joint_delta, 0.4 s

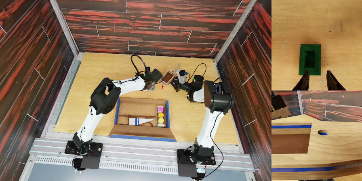R joints -2 122 51 56 -55 -12, 466 -183 95, 57 80 -16, 81 -58 -1, 20. L joints -45 129 100 -34 -26 -39, 429 -20 64, 60 2 -80, 1 -100 -2, 30. Camera -159 16 883, 55 3 -84, 7 -100 1

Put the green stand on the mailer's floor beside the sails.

R500500500500500500486 L521557532533512520501
